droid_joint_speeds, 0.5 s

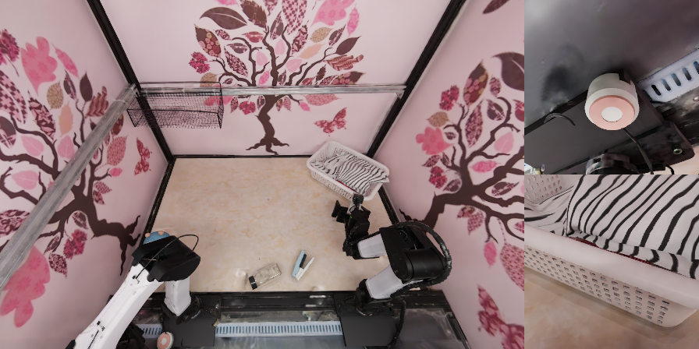R joints 3 92 14 60 17 6, 367 -332 91, 93 -24 -29, -25 -97 -2, 93. L joints 144 69 51 -82 0 0, -108 384 112, 15 -10 -98, 59 81 1, 83. Camera -116 58 897, 63 -1 -77, -1 -100 0

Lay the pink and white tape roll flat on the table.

[0.00, 0.00, 0.00, 0.00, 0.00, 0.00, 0.00, 0.03, 0.03, 0.01, 0.00, 0.01, 0.01, 0.11]
